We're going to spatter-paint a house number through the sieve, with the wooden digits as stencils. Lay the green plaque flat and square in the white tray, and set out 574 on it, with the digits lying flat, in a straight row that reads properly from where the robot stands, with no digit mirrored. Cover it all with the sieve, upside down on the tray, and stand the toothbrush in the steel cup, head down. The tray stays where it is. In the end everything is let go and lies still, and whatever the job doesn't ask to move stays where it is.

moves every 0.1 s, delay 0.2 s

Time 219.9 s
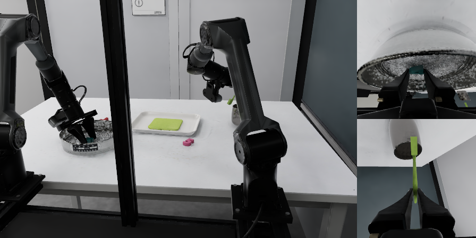C520 R559562518576538552451481585009 L423602479544586476546501589036

R514482506500499489492
R513482506500499490492
R513482506500499490492
R514482505500500490492
R511482504501500492492
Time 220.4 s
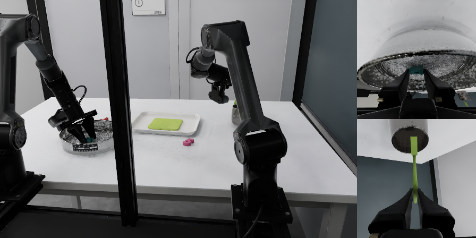C520 R563562521578531554446492584009 L423602479544586476546501589036

R508482502502501494492
R506482501503501496492
R505482501503501497492
R505482500503501497492
R505482500503501497492
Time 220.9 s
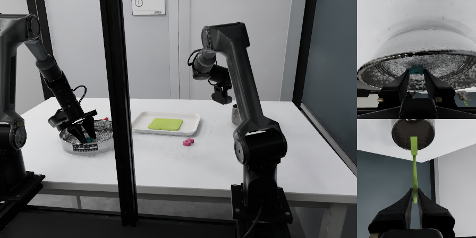C520 R564562522579529554445496583009 L423602479544586476546501589036

R505484500503501497492
R503487500503501498492
R501491500
R500495500
R500498500
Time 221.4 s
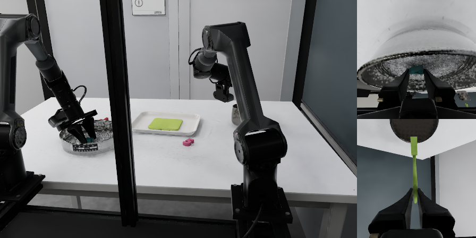C520 R566558522580525554445497584009 L423602479544586476546501589036

hold
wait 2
R500505500
R500510500
R499523501
R499537500
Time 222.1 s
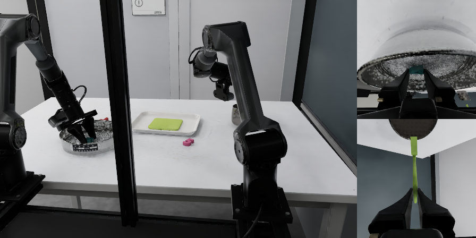C520 R566558522581525554445495584009 L423602479544586476546501589036

R500550500
R499556499497500500492
R497543499497499500492
R496537499
R496534500
